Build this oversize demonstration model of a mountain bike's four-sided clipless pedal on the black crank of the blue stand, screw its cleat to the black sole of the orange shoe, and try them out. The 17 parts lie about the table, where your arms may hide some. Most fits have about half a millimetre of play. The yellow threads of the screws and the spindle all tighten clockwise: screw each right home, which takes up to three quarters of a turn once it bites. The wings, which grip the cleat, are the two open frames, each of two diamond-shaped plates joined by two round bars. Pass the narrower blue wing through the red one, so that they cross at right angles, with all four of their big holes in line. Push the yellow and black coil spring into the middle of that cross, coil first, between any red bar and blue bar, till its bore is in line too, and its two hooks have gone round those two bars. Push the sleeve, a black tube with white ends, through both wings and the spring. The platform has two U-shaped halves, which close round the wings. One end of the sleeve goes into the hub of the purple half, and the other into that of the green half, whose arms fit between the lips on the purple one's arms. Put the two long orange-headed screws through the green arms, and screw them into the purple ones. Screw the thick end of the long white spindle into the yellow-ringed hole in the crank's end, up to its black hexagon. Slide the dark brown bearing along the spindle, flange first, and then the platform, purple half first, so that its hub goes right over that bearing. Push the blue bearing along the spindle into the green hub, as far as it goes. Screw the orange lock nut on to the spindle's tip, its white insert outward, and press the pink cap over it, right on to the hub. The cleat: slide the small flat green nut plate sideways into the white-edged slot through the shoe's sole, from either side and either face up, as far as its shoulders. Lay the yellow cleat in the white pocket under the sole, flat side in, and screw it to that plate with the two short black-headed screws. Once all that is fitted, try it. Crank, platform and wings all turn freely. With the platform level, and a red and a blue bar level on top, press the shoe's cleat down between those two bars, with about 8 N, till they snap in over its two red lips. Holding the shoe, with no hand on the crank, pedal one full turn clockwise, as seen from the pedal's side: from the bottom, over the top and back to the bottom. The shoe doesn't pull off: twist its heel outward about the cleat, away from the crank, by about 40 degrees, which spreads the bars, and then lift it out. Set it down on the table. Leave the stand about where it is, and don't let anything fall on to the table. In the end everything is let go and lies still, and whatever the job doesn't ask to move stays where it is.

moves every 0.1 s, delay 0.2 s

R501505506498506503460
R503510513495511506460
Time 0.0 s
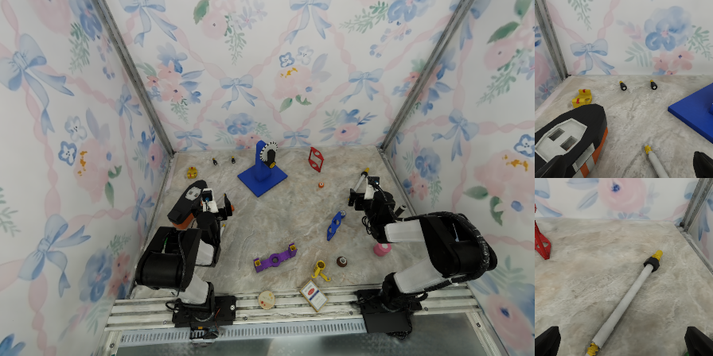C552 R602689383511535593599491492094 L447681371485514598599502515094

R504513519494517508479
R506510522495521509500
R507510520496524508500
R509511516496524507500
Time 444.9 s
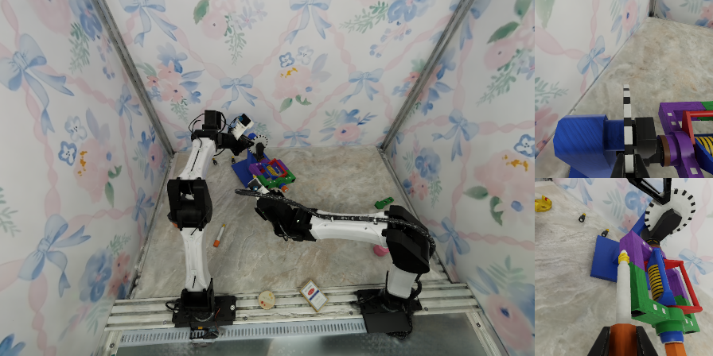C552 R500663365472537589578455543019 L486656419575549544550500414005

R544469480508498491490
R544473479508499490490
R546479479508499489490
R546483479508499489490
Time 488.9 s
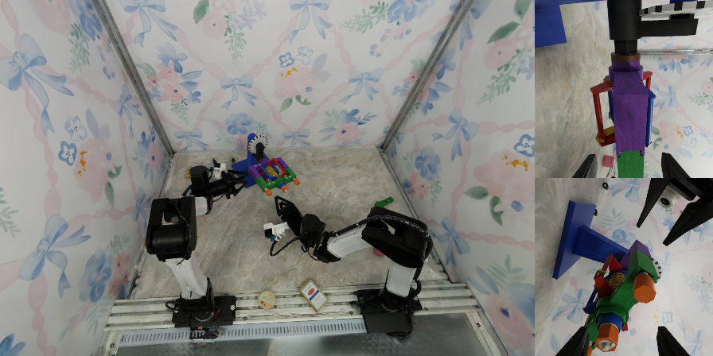C552 R511675363449506586463408485051 L481672387585515551513401508047

R487490500506500503500
R488489499506500503500
R491489499505501504500
R494489499504501504500
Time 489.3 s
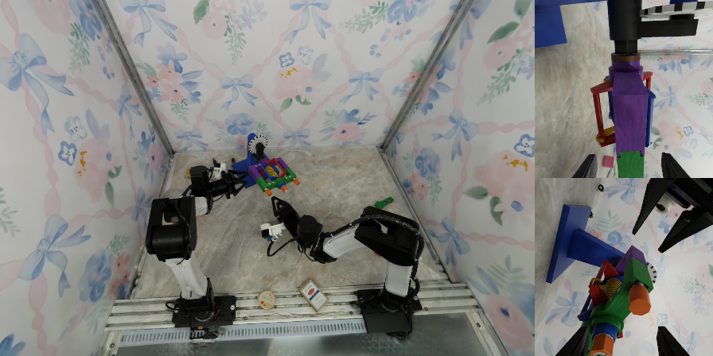C552 R509675363448504586463409481051 L481672387585515551513401508047

R495489500503501504500
R496490500503501504500
R495490500503501504500
R495490500503501504500
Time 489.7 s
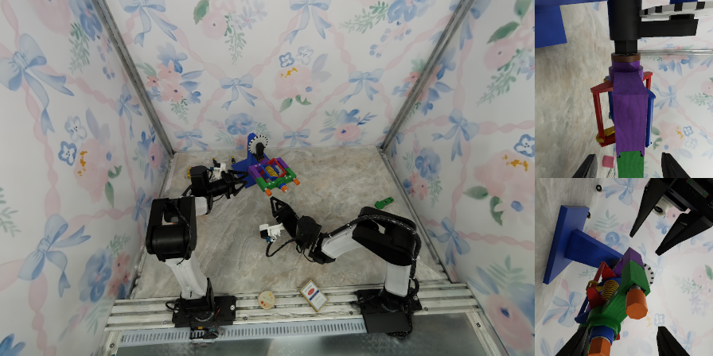C552 R508675363449503586462409480051 L481672387585515551513401508047

R496492500503500503500
R499495500
hold
hold
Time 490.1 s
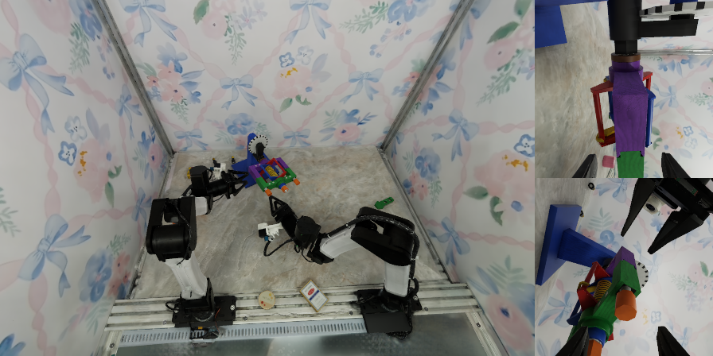C552 R507672363449499586465409478051 L481672387585515551513401508047

hold
R500502500
R500502501
hold
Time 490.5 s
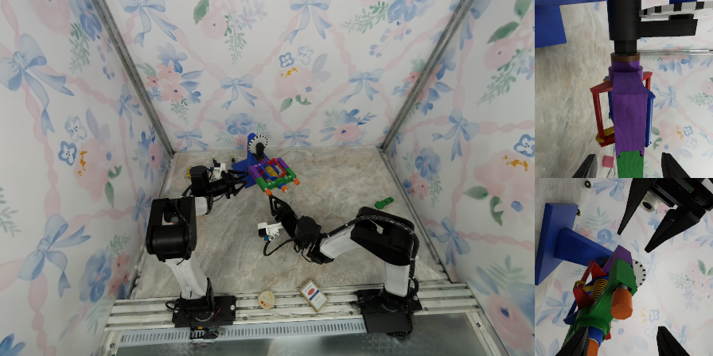C552 R507672363449498586466409477051 L481672387585515551513401507047

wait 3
R497500506
R495500511
R494500511
R495502511
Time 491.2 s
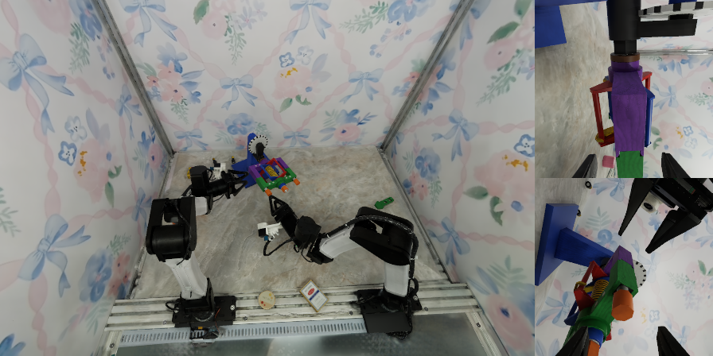C552 R506672363449498586466409477051 L481671387585515551513401507047

R495503510498499498500
R494504509497499498500
R495504509497499498500
R495506508497499498500
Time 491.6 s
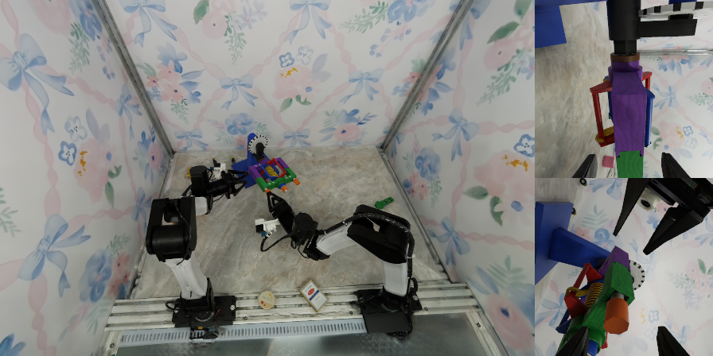C552 R504671367449497586467409477051 L481671387585515551513401507047

R495507509497499498500
R496507508498499498500
R497506506
R498505503
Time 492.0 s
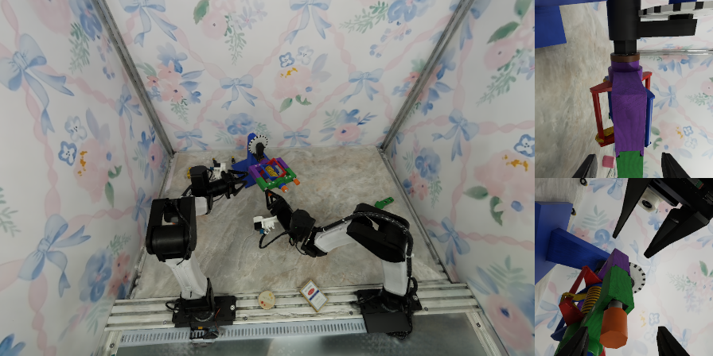C552 R503670369449498586466409477051 L481671387585515551513401507047

R499504502
R499503501
R499503502
R499503501
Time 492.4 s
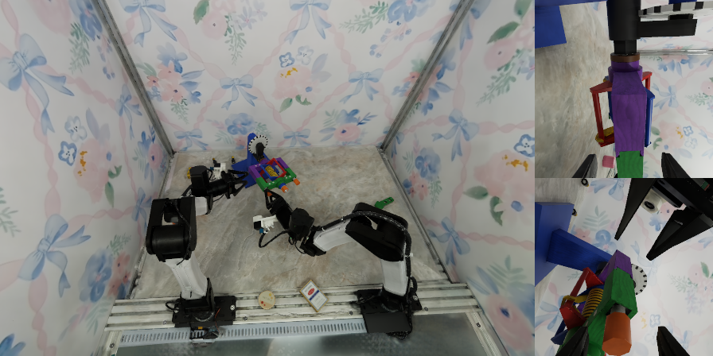C552 R502671370449498586465409478051 L481671387585515551513401507047

R500502501
hold
hold
hold
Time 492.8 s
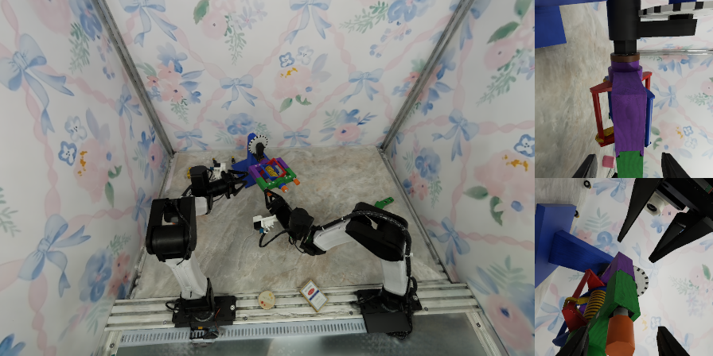C552 R502672370449499586465409478051 L481671387585515551513401507047

hold
R500500500500500500495
R500500500500500500495
R500500500500500500495
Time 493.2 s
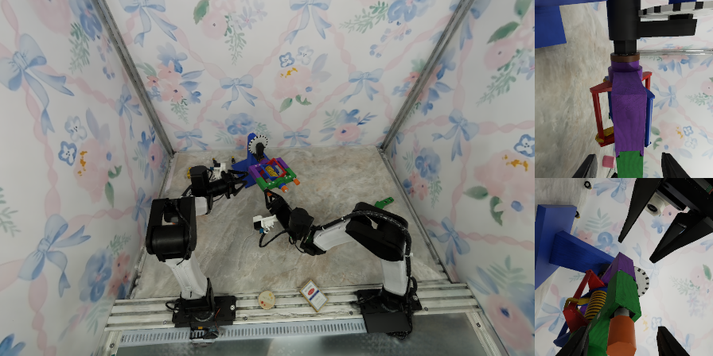C552 R502672370449500586465409478050 L481671387585515551513401507047

R500500500500500500495
R500500500500500500495
R500500500500500500495
R500500500500500500495
